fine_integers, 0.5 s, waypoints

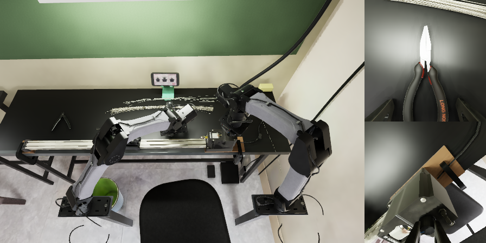R 269 -209 127, 0 -1 -100, -69 -72 1, 18. L 360 46 16, 43 12 -89, 19 -98 -3, 81. Camera -141 -15 909, 51 1 -86, -1 -100 -2
26892,-20934,12678,29089,-11686,31,1812,35958,4566,1620,-29706,-2727,-6986,8050

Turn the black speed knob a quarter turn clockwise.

26700,-20872,12576,28787,-12318,-163,1342,36596,4475,1025,-29804,-3016,-7184,8146
